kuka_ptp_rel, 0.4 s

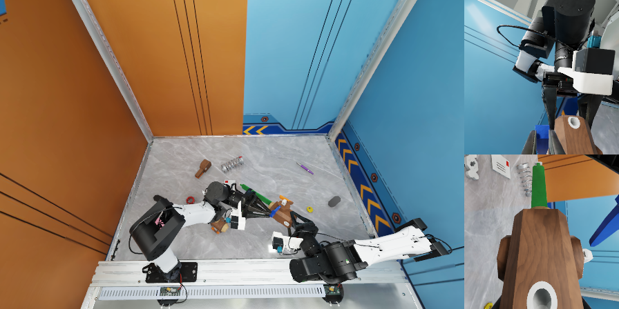R joints 100 42 36 -62 71 -11, 136 -156 200, 91 28 -30, 33 -9 94, 52. L joints -45 95 42 76 73 44, 135 -60 262, -48 -87 11, -41 11 -91, 12. Camera -113 53 892, 63 0 -78, -1 -100 -2

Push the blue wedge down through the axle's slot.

R: PTP_REL {A1 0.19, A2 0.18, A3 0.05, A4 -0.49, A5 0.05, A6 0.58}
R: GRIP(11.7)
L: PTP_REL {A1 -0.33, A2 -0.52, A3 -0.28, A4 -1.10, A5 -0.45, A6 0.57}
L: GRIP(0.0)
